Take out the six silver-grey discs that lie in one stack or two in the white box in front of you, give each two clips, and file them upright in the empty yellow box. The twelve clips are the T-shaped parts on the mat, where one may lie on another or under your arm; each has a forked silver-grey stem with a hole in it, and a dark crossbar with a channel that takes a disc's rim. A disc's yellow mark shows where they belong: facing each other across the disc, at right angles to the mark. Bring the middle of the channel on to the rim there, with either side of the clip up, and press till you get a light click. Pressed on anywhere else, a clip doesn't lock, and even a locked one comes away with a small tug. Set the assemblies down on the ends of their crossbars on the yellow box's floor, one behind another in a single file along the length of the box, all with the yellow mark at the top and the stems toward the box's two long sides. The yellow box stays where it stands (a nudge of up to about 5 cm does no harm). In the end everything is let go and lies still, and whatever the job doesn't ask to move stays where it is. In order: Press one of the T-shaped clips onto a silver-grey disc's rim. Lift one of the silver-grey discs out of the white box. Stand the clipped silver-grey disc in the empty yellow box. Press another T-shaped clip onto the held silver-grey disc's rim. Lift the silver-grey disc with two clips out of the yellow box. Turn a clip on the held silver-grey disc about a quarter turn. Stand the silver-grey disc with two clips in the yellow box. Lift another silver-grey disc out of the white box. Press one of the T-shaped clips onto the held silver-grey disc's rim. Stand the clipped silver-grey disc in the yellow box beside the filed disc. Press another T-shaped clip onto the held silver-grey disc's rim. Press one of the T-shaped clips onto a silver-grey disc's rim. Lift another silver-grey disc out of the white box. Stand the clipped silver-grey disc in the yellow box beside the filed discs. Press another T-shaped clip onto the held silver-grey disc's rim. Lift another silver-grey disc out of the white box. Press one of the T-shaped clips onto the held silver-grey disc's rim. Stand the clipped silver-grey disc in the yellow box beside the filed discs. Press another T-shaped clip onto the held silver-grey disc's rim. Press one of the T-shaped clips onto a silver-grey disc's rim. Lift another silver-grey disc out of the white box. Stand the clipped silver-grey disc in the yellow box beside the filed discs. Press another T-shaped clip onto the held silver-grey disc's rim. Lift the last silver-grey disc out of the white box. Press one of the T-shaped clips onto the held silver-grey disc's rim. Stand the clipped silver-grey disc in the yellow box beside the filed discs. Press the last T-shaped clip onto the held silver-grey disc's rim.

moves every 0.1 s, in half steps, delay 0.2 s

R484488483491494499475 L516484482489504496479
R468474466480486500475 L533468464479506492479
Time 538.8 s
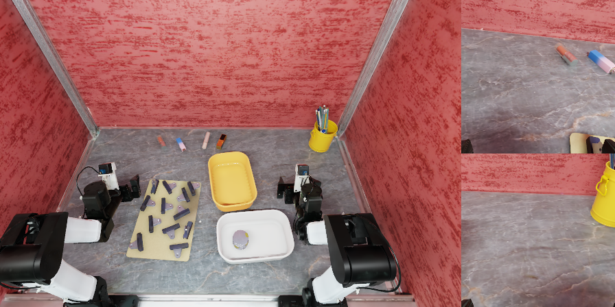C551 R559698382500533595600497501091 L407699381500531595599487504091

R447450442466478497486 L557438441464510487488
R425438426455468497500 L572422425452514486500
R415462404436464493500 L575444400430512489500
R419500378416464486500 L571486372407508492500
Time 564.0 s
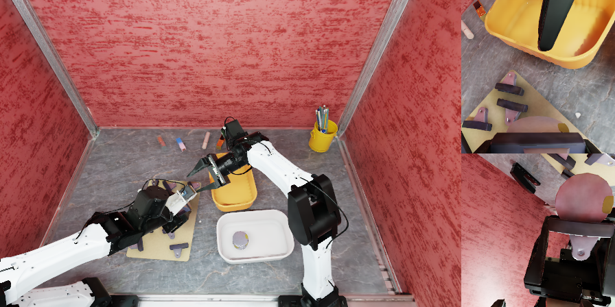C551 R474669358416544470549542424036 L464689350541563565568526431058

R548612525477510436500 L523462529463416398490
R550620531476512434500 L523460529465416398490
R552618534480510437500 L523460529466418399490
R548610536481510441500 L525460528466418401490
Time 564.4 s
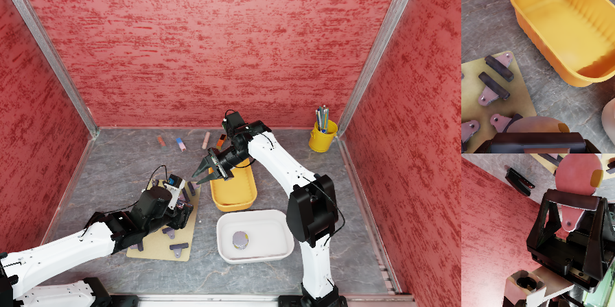C551 R476665358420551469552534421018 L464691350537564567592484464058

R540612533483508444500 L525462528472426410490
R533620527482508447500 L527460528475434417490
R522634515481506450500 L527454528487450434490
R510644509480506454500 L527450528495464448490
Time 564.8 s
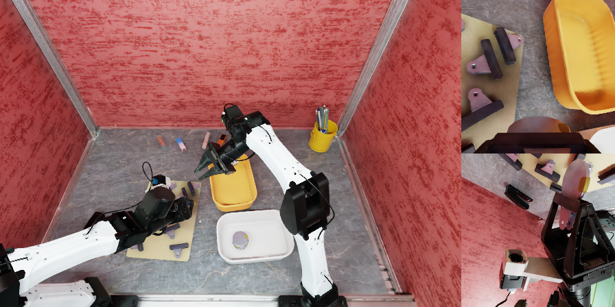C551 R478665362425559471553527420018 L465694350533566568585448509058

R508642508482506458500 L527448528503478462490
R504642505484504459500 L526446526510488472490
R511632511486504462500 L525448524513494479490
R518624516489506463500 L525448524514498483490
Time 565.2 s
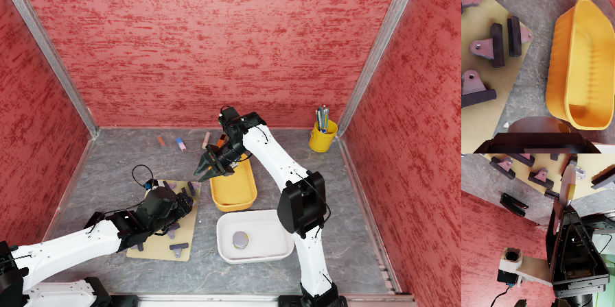C551 R477669361427561469553522418018 L465695350532566568570435530058

R523620518489506463500 L525448524515500485490
R524620516488506462500 L525450522516500487490
R526616515489504463500 L524454520512500488490
R526616515489504463500 L516470513509500492490
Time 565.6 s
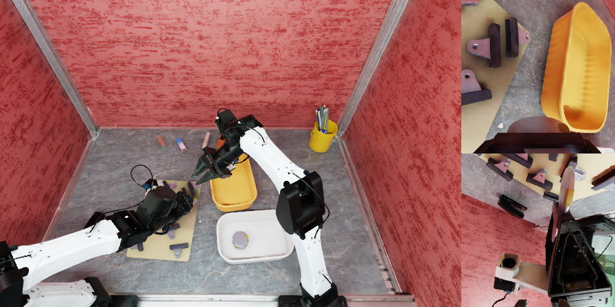C551 R475670360427561469553521418018 L466693351533564569567433531058

R523610514489504465500 L508486508505500496490
R521590513494504470500
R518558512499502478500 L497506499
R513528510503502486500 L497506497
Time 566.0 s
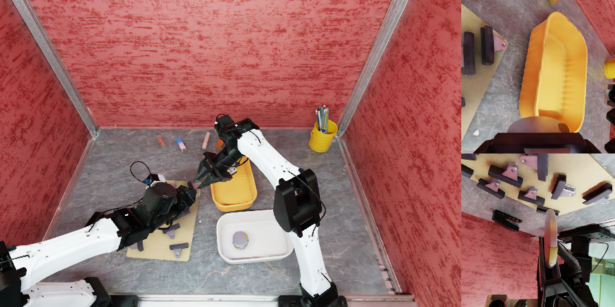C551 R477679361432566466554513417018 L469688353536558573564428527058

R509510505503500492500 L497506497
R506502504 L497506497
R503500501 L497506497
L497506497
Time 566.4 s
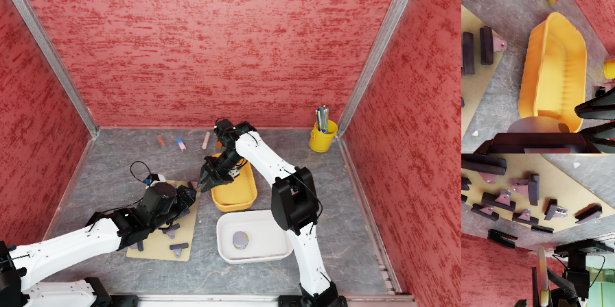C551 R478685362437571467554509416018 L469688353536558573564428527058

R498494501 L497506497
R498494501 L497506497
R498494501 L497506497
L497506497
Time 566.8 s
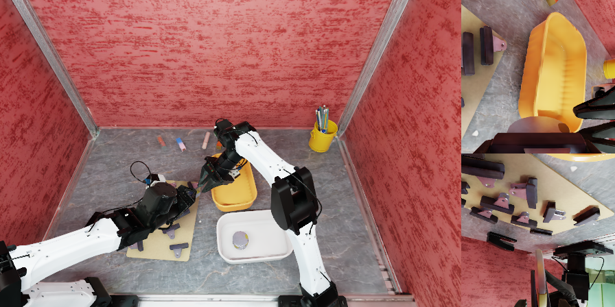C551 R479685362438571467554508416018 L469688353536558573564428527058

L498506496
L497506499
L497504499
hold
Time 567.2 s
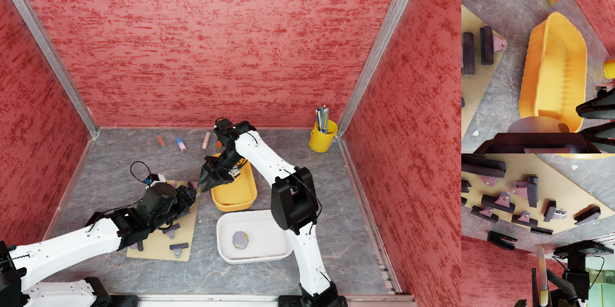C551 R479685362438571467554508416018 L469688353536558573564428527058

hold
hold
hold
hold
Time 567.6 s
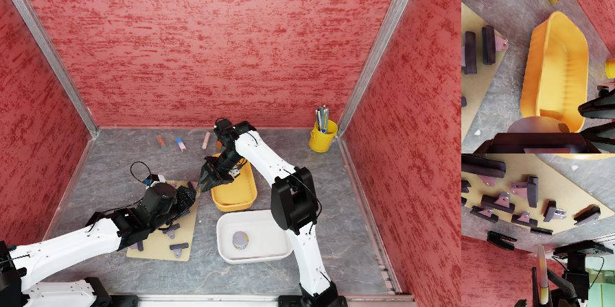C551 R479685362438571467554509417018 L469688353536559572564428527058

R494500496 L504498500
R490500491 L507494501501502497490
R490500491497500499500 L510488502502502495490
R487502490 L513484505503502492490
R487502490499500498500 L516480506505502491490
R490504491 L516478506507502491490
R491504495 L516478506507502491490
R495504498 L514480507505502491490
R497504497 L513482505503502492490
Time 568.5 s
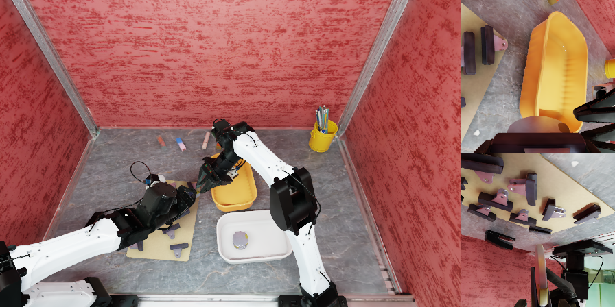C551 R477685361438571466555508417018 L469688353536558573564428527058

R497504497 L512484503504502494490
R497504497 L512484503504502494490
R497504497 L511486504504502494490
R498504496 L508488503502502495490
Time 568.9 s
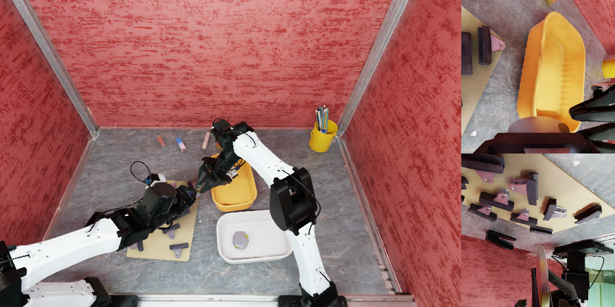C551 R477685361438571467555509417018 L470687354537558573563427526058

R501502497 L506490504
L503492503
L502494504
L502494504
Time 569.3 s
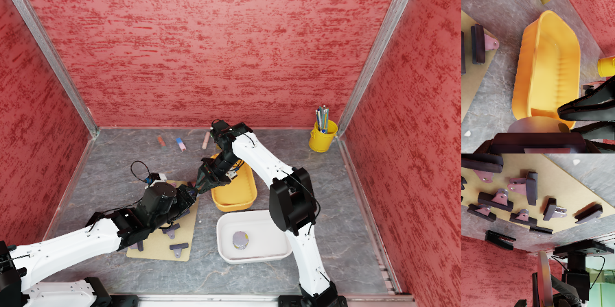C551 R476685361438571466555508417018 L471687354539556573562426525058

L501494502
L501496502
hold
hold
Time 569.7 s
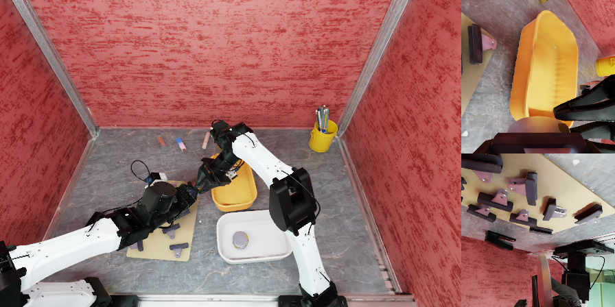C551 R476685361438571466555508417018 L471686354539556573562425524058

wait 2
L497504499
R501496497 L497506497499498503490
R501496497 L497506497
R501496497 L495506498
R500494500500500500481 L496506500
R500494500500500500481 L496506500
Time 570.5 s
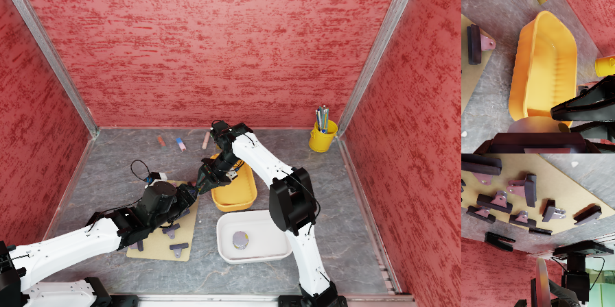C551 R477686361439572466555507417018 L471686354539556573561425524058

R500494500500500500493 L496506500
R500494500500500500493 L496506500
R500494500500500500493 L496506500
R500494500 L496506500
R500494500 L496506500
R498494501 L494506501499498503514
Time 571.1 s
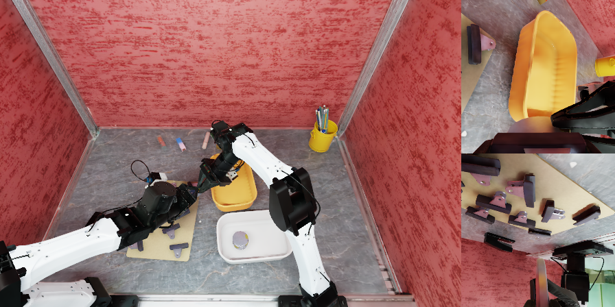C551 R477686361439572466555507417007 L471685354539556573561425524058

R498496501 L494508501499498503512
R497496499 L495508498497500503511
L498506496
L500504496
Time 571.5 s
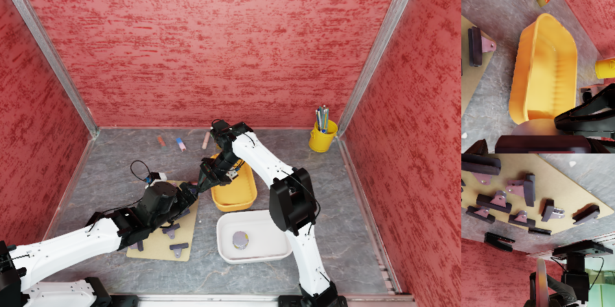C551 R477685361440572466555507417007 L471686354538556574562425524069

L502504495
L493488479
L485474461
L471464438493504505500
L465458424489504509500
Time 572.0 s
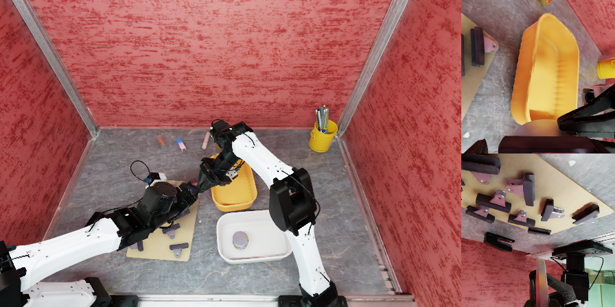C551 R477685360440572466555507417007 L470685353538556574562426525069

R509502522517488510493 L461500434465504530508
R519506540534474518493 L458544448442506549508
R531508552560454529494 L451592477420506558500
R544512562579440536493 L440626493404508561500
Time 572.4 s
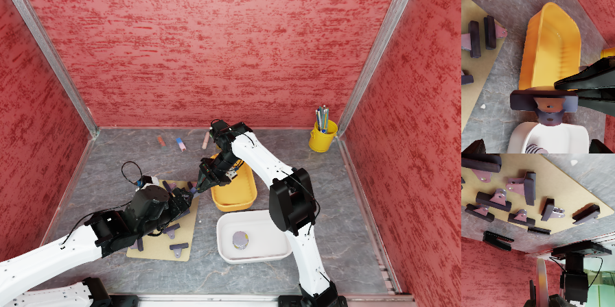C551 R477685361439572466557510419007 L467679344537564568567432528075

R549516553599424538493 L442628512396512547500
R546512537612410539493 L457614521394516528500
R539498531613414536494 L473592529404514511500
R534488538610422533493 L483578531416510503500
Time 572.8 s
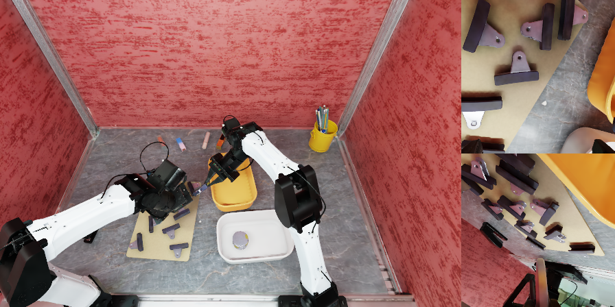C551 R484689369436572474571542444007 L459696350513594531581472552077

R525488533586442524493 L489552515438508498500
R521492528564460516494 L492534501454506498500
R512496519539476509493 L493512479469504498500
R507494510526484504493 L496500476480504498500
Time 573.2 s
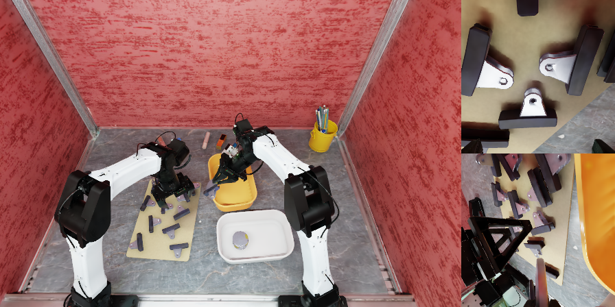C551 R489688371433572483574567494007 L456709361509600495582495557077

R503492507517490504494 L496498476486502497500
R504492505512494503494 L496500480488502498500
R504492505510496502494 L497500484491500499500
R504492505510498502493 L496500486491500499500
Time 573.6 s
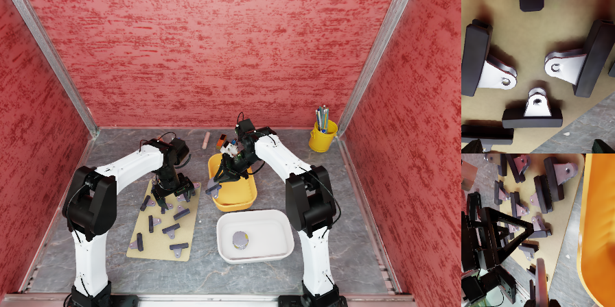C551 R489689372432572485572569506007 L456709360509599488583499556077

R503492503507500501493 L497500488493500499500
R503494503 L497500493
R503496503 L498502496
hold
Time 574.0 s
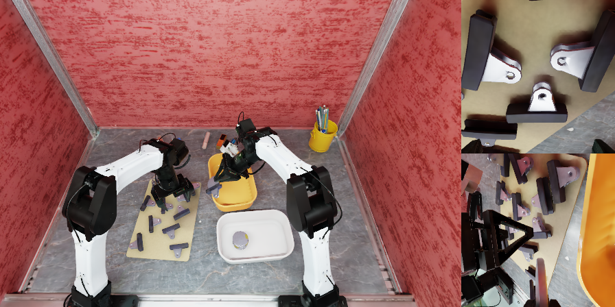C551 R490688373432572487571570509007 L456709359510598485583500556077

R502504499
R500504500
hold
hold
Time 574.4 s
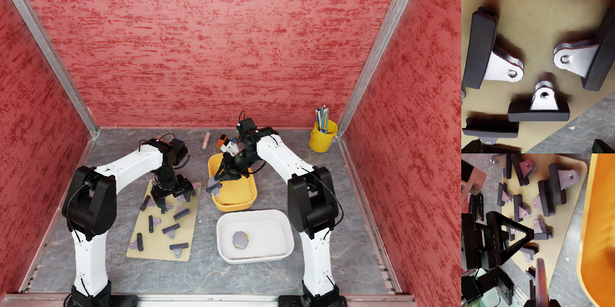C551 R490687373431572488571570510007 L456709358510598484583500556077

hold
L503518492
L504536485
L507552482
L509558485
L514548498
L517542504
L513532505
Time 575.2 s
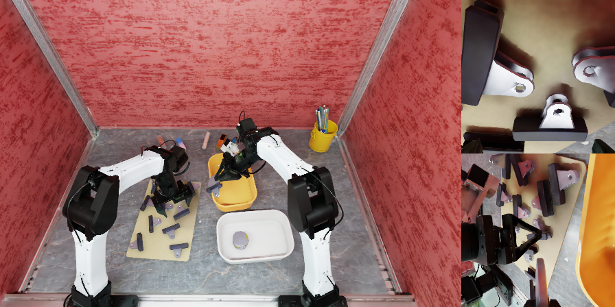C551 R490688373431572488571570510007 L455716356509598483583502555077

L510524502
L506516499
L505512496
L504510494
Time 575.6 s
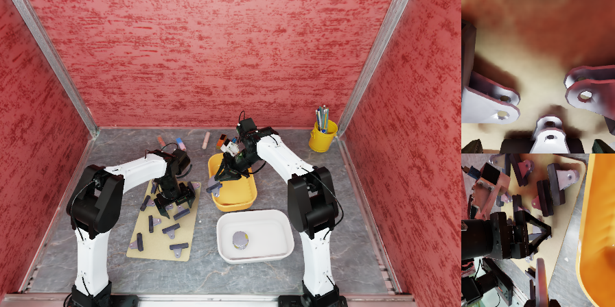C551 R490688373431572488571570510007 L456720357510598484583500555077

L503508492
L503508492
L503508492
L503506492
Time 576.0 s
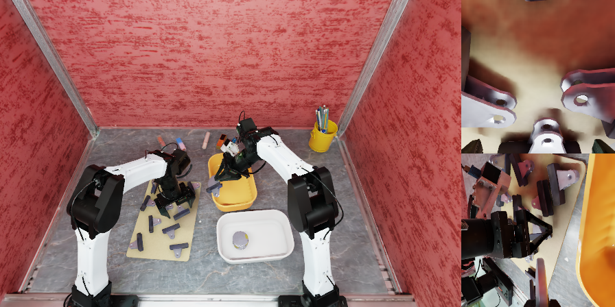C551 R490688373431572488571570510007 L456720357510598485583500555077

L503504497
hold
hold
hold
